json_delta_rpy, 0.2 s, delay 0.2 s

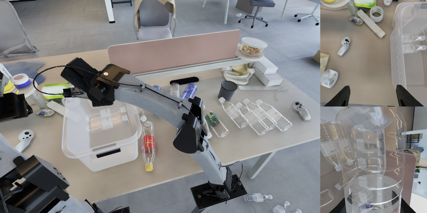R 390 137 303, 79 6 -61, 61 -10 78, 57. L 305 387 339, 54 3 -84, 6 -100 0, 70. Camera -115 45 719, 65 -18 -74, -26 -97 0

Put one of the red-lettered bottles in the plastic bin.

{"right": {"position": {"x": -4.6, "y": 7.0, "z": -53.6}, "rotation": {"roll": 0.7, "pitch": 7.7, "yaw": 3.4}, "grip": 0.54}, "left": {"grip": 0.76}}
